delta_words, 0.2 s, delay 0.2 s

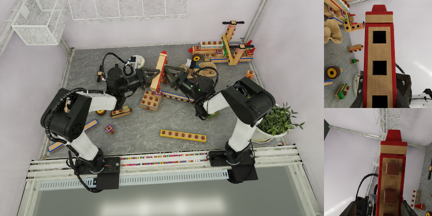R 7 607 506, -79 -26 55, -12 95 28, 55. L -33 618 499, 92 -3 40, 6 -98 -20, 31. Camera 844, -2 88 47, 100 2 0

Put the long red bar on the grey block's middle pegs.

R right 6 down 7 away 9 tipnear 2 cw 3 open 1 L left 25 up 9 away 12 tipaway 3 ccw 5 close 31
